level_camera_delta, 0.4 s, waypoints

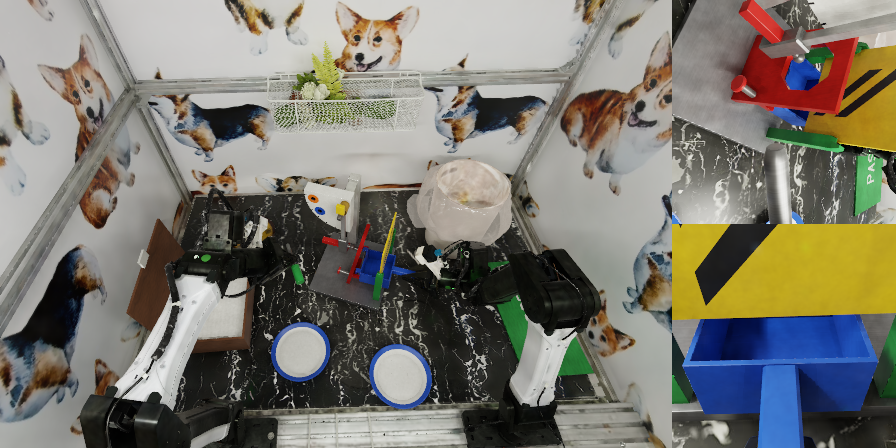R 187 836 504, -90 31 31, 33 1 94, 17. L -109 647 427, 62 64 46, 68 -73 9, 8. Camera 894, -1 77 63, 100 1 0

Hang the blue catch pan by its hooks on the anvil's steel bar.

R501501501498500494483 L500500500500500500492
